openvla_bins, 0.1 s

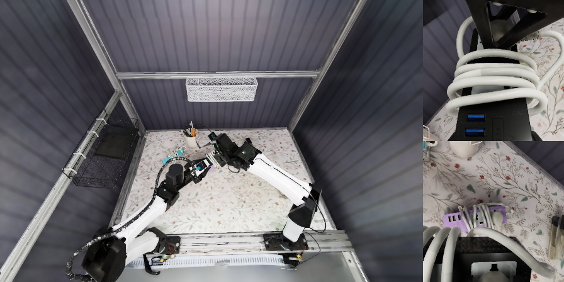R 53 55 767, -15 -6 99, 79 -61 8, 29. L -32 115 772, 69 -41 59, 57 81 -11, 49. Camera 912, -1 -63 -78

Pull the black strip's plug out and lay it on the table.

128 127 126 130 130 128 0 128 128 128 128 128 129 103
